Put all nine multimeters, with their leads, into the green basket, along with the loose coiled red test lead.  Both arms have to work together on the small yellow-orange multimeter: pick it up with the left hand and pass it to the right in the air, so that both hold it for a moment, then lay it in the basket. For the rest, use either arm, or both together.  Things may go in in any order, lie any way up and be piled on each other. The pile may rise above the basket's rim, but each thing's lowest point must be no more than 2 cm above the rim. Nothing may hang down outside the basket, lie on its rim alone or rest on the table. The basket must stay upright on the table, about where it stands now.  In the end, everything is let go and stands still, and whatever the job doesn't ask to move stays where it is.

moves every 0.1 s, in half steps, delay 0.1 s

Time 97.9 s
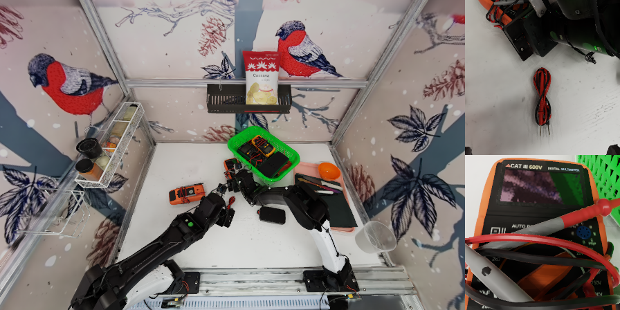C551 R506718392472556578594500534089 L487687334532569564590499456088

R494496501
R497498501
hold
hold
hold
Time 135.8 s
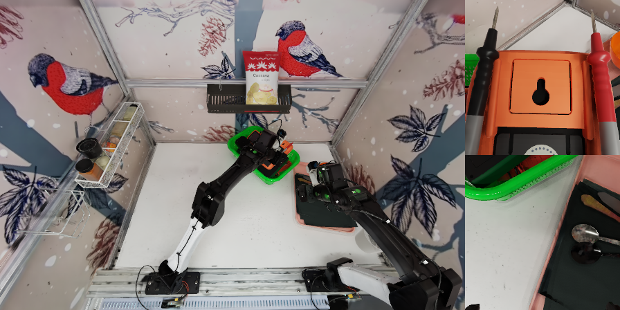C551 R579676347490583555599501516079 L554673397562557554566498425080

hold
L503524507
L509546516
L514560522
L518568524
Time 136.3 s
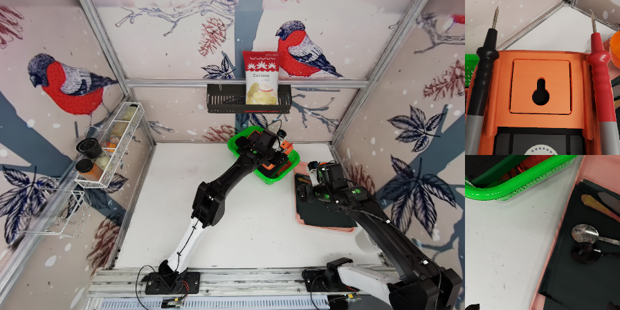C551 R579676347490583555599501516079 L555676398562557553566498425080

L517558518
L516536516
L514516515508500496490
L513508513509500494490
L510502509508500496490
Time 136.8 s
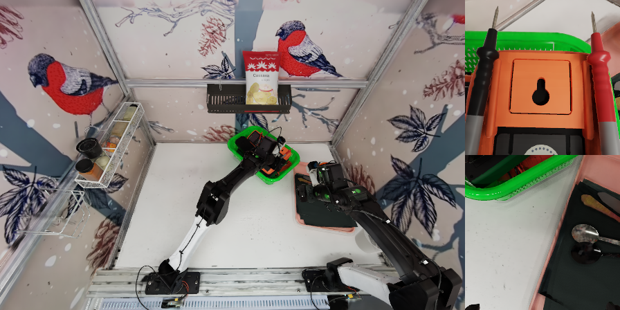C551 R579676347490583555599501516079 L557686400562559552566497425080

L507510504
L504518501
L503520499
L503520499
L501520498
L501518498
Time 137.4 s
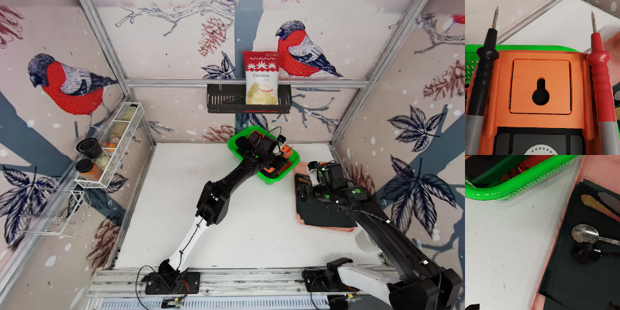C551 R579676347490583555599501516079 L558686401563556554566498425080

L501516498
L500506500
hold
hold
hold
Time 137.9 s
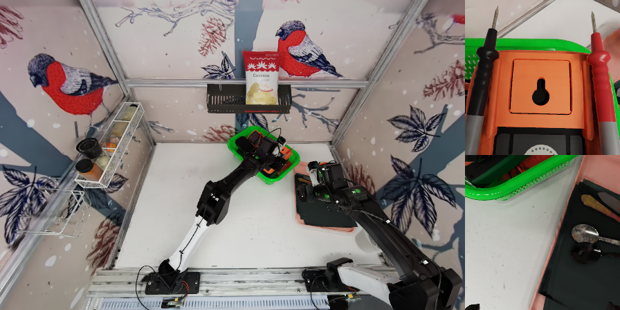C551 R579676347490583555599501516079 L558688401562557553566498425080

L500506500499500502490
L500514500496500502490
L500520500495500504490
L498520499495500504490
L498516499497500505490
L498516499497500505490
L498516499497500505490
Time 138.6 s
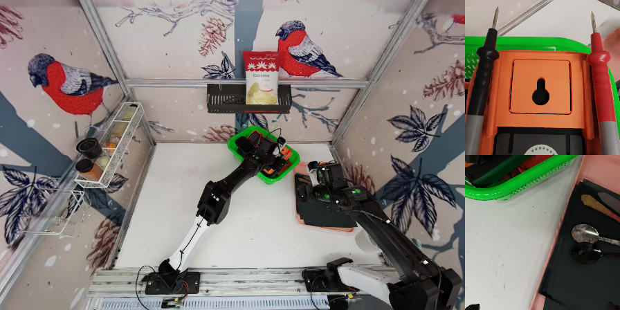C551 R579676347490583555599501516079 L558689402562558553566498425080

L498516499495500504490
L497516498495500504490
L497516498
L497516498
L497514498
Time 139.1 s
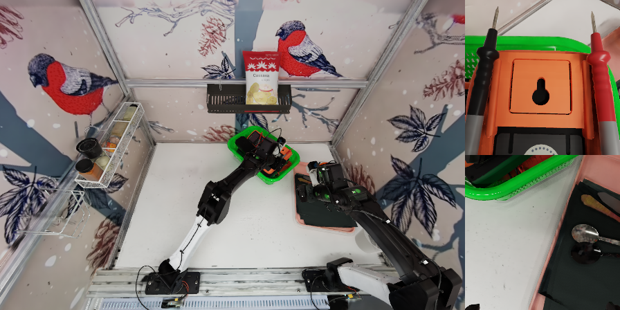C551 R579676347490583555599501516079 L558689402562558553566498425080

L497514498
L497514498
L498514496
L498512496
L499512497
L497512498
L497512498
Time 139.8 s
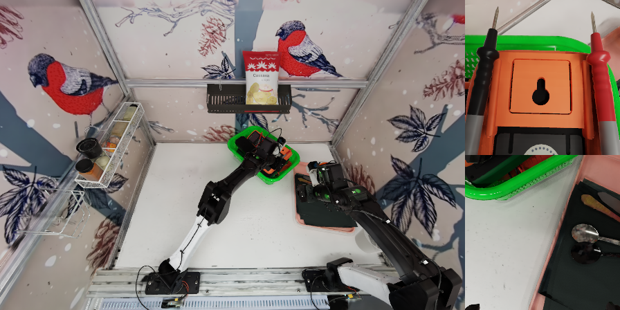C551 R579676347490583555599501516079 L558689402562559552566498425080

L498512496
L499512497
L499510497
L497510498
L498510499
L498510499
L499510497
L499506497
hold
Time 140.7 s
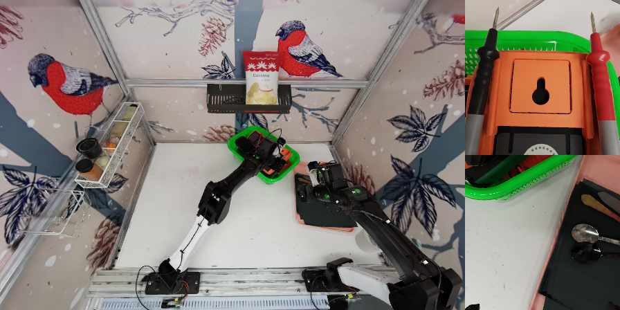C551 R579676347490583555599501516079 L558690401561560552566498425080

hold
hold
L500500500500500500514
L500500500500500500510
L500500500500498500509
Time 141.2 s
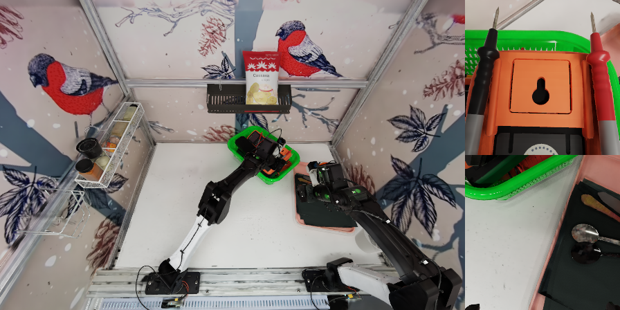C551 R579676347490583555599501516079 L558691401561560552566498425088

hold
hold
hold
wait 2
L490486493
L481472485
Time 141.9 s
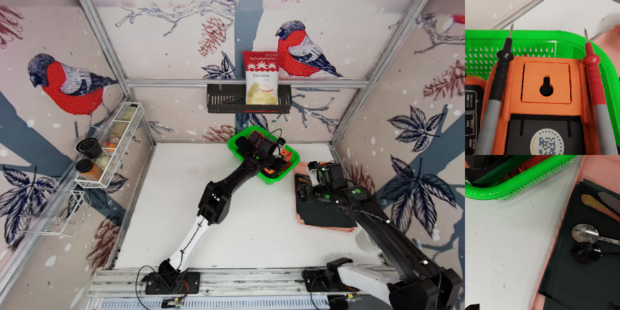C551 R579676347490583555599501516079 L558691401561559552566498425088

L470456473
L463440463
L450408452
L442372446505500496500
L435360449509498494500
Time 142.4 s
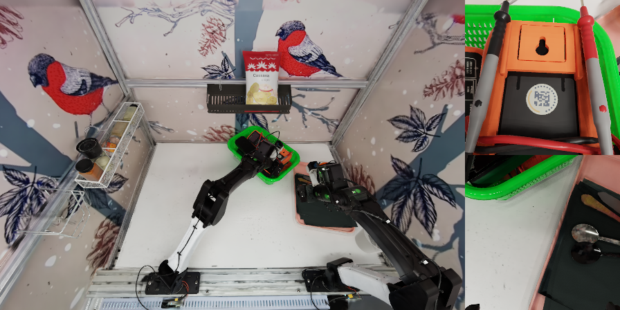C551 R579676347490583555599501516079 L550688393558565549566497425088

L434360458509498494500
L417402466503490499500
L403446468494484508500
L372490464482474517500
L350508464475466522500
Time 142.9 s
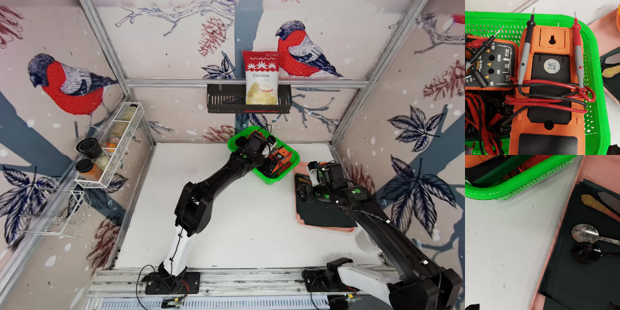C551 R579676347490583555599501516079 L536677387554567552571498429088

L345514468474462521500
L350512471475460519500
L384512479481468514500
L413514482483474510500
L451514491489484505500
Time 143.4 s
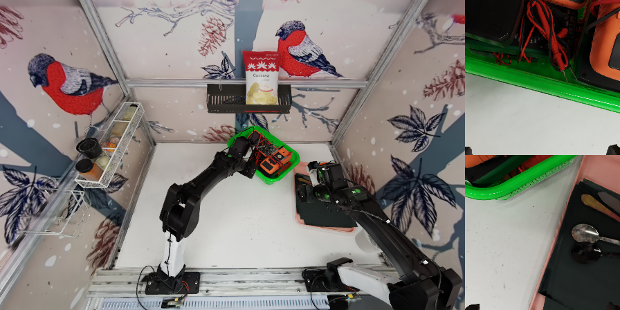C551 R579676347490583555599501516079 L510687383531582548585499447088

L474512499494490501500
L486502500498494499500
L490498500
L492494502
L493492503
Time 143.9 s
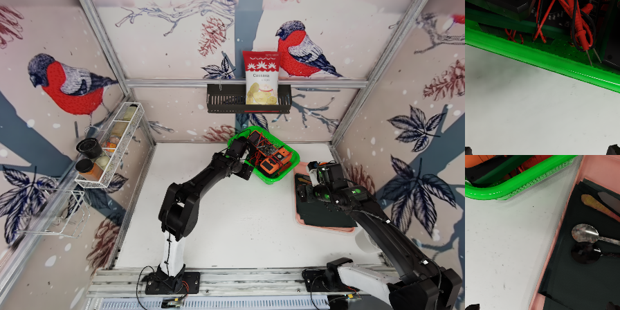C551 R579676347490583555599501516079 L509689382530583547586498449088

L493490503
L493490503
L494490501
L496492499
L498490499
L500488500
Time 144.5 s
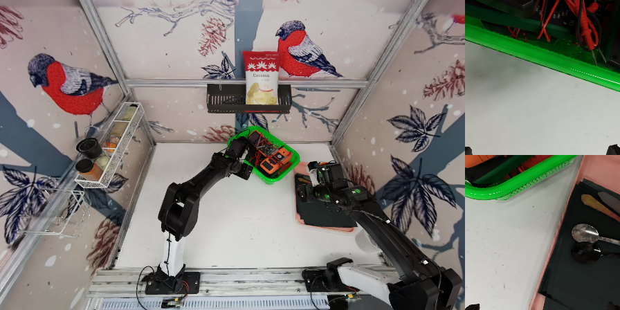C551 R579676347490583555599501516079 L508689383529583547587498450088

L500486500
L500486500
L500488500
L500488500
L500488500
L502492501
L502496501
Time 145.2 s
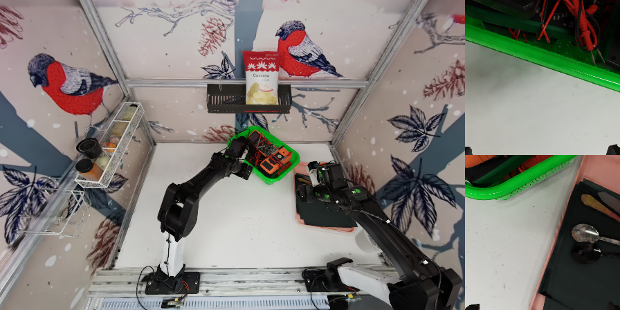C551 R579676347490583555599501516079 L508688383530583548587498450088

hold
hold
hold
hold
hold
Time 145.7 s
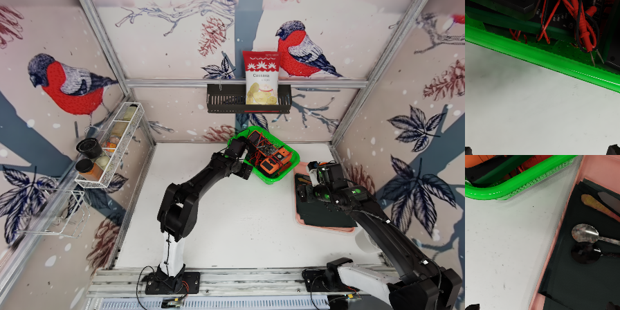C551 R579676347490583555599501516079 L508688383530583548587498450088

hold
hold
hold
hold
hold
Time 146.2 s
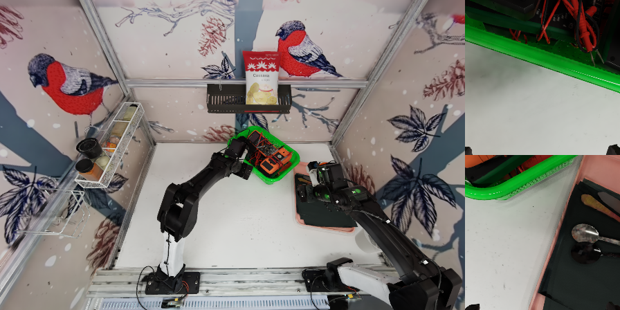C551 R579676347490583555599501516079 L508688383530583548587498450088

done
